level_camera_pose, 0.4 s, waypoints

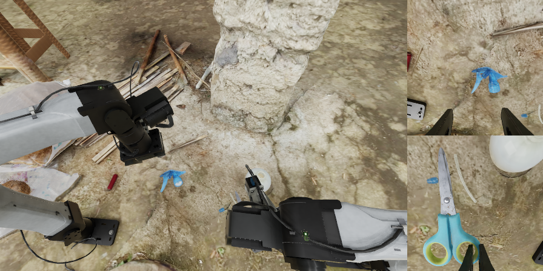R 125 521 55, 0 98 18, 97 -5 25, 8. L -172 474 231, 0 100 8, 96 -2 27, 57. Camera 622, -3 84 54, 100 4 0
R531630264500598518597495525008 L457619308500600508596498527057

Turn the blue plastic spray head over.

R544622262497598520598498520000 L468627302502600498593499537052
